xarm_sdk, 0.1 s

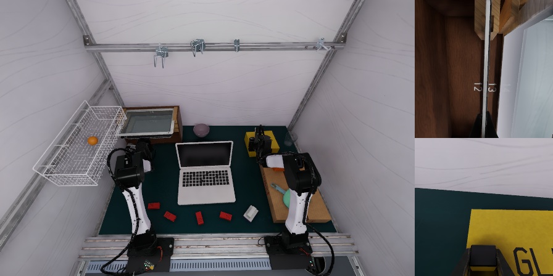R 557 -238 90, 92 7 -39, 7 -100 0, 25. L 575 439 116, 96 27 -3, 3 2 100, 5. Camera -134 52 890, 66 0 -75, -1 -100 0
right.set_servo_cartesian([557.2, -238.5, 89.8, 179.5, -67.3, 4.7])
right.set_gripper_position(224)
left.set_servo_cartesian([575.5, 439.3, 115.8, 91.8, 0.5, 105.7])
left.set_gripper_position(42)

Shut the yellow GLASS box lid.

right.set_gripper_position(160)
left.set_servo_cartesian([575.3, 439.4, 115.8, 91.8, 0.5, 105.7])
left.set_gripper_position(0)
